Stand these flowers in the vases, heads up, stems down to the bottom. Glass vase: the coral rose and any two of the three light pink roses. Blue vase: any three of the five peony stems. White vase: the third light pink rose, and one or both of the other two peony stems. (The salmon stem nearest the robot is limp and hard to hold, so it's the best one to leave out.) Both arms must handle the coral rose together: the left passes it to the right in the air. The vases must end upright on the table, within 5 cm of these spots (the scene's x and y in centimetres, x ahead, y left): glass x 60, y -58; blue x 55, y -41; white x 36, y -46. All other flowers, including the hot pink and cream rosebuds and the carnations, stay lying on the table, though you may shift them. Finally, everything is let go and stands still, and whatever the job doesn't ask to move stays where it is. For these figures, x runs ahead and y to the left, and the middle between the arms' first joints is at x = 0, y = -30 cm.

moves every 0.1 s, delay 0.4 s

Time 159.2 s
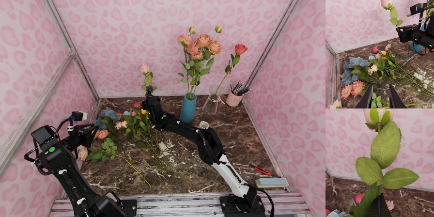C551 R478659408478513597597501522001 L424642343537538585592499460025

R499517501497500497499
R499516501497500497499
R498515501498500497499
R498513501
R499511501
R499505500
hold
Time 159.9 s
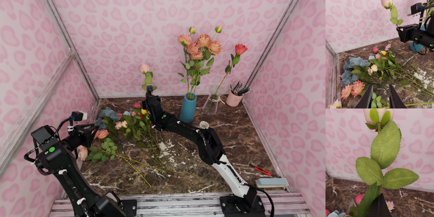C551 R478659408478514597597501522001 L424642343537538585592499460025

R500497500
R500497500
R501498500
R501498500
R500498500
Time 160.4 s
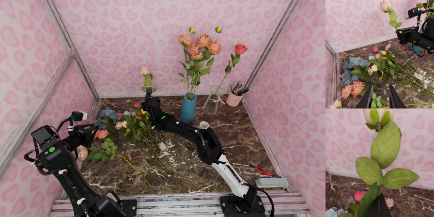C551 R477663409478516596597499522001 L424642343537538585592499460025

R500498500
R500498500
R500498500
R500498500
R502482498505500502499
R504467496510500503499
R509447492516499505499
R513428489520499506499
R512427489518499507499
R521414489519499508499
R530414488519499507499
R543419490517499505499
R534436493513499504499
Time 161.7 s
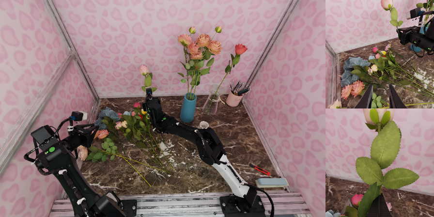C551 R478661408478509597597496523001 L424642343537538585592500460025

R541438497512499504499
R546441498511499503499
R551443497510499502499
R558437497511500502499
R561434497512500503499
